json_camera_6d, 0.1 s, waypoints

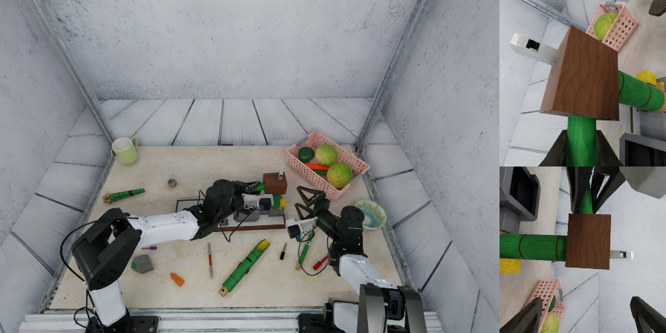R 157 100 816, -61 -55 57, -5 -70 -72, 83. L 25 69 857, 67 -35 65, 15 93 34, 26. Camera 881, 0 -65 -76
{"right": {"position": [0.157, 0.100, 0.816], "rotation": [-0.790, 0.464, -0.400, -0.047, -0.697, -0.716], "gripper": 0.083}, "left": {"position": [0.025, 0.069, 0.857], "rotation": [0.727, 0.129, -0.674, 0.154, 0.927, 0.343], "gripper": 0.026}}

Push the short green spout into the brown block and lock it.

{"right": {"position": [0.157, 0.100, 0.815], "rotation": [-0.790, 0.467, -0.397, -0.048, -0.693, -0.719], "gripper": 0.082}, "left": {"position": [0.031, 0.068, 0.851], "rotation": [0.705, 0.141, -0.695, 0.156, 0.925, 0.346], "gripper": 0.022}}
